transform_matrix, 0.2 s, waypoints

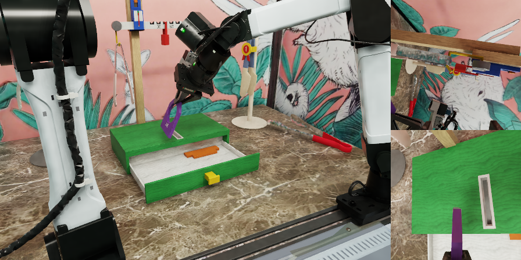R 368 34 191, 57 32 -76, -2 -92 -40, 8. L 437 231 361, 58 -80 -19, 19 -9 98, 48. Camera -320 291 410, 84 -37 -38, -40 -91 0
right matrix: 0.820 -0.017 0.572 0.368 -0.241 -0.917 0.318 0.034 0.519 -0.398 -0.756 0.191; gripper: 0.008
left matrix: 0.794 0.194 0.576 0.437 0.599 -0.091 -0.795 0.231 -0.102 0.977 -0.189 0.361; gripper: 0.048

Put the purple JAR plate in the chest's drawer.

right matrix: 0.818 -0.042 0.574 0.342 -0.339 -0.840 0.423 0.046 0.465 -0.540 -0.701 0.179; gripper: 0.000
left matrix: 0.793 0.195 0.577 0.437 0.600 -0.088 -0.795 0.232 -0.104 0.977 -0.187 0.361; gripper: 0.047
